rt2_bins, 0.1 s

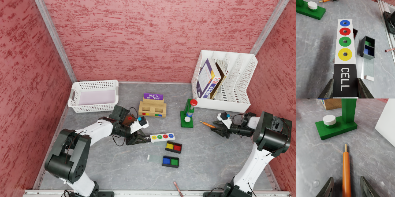R 387 -344 18, 44 75 -50, 87 -50 1, 47. L 265 77 94, -3 -81 -58, -96 -14 24, 38. Camera -128 71 884, 64 -2 -77, 0 -100 2

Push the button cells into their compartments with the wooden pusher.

0 128 128 127 128 128 128 126 128 128 128 128 128 128 255
